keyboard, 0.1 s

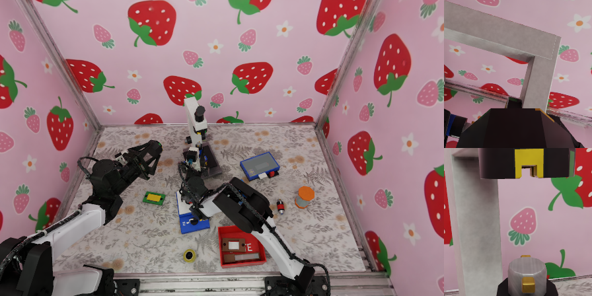R -92 707 577, 15 -19 97, 99 1 -15, 26. L -241 630 516, 53 3 85, -23 -96 17, 56. Camera 884, 0 77 64, 100 1 0

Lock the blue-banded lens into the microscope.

R> r1 w5 x26 L> x41
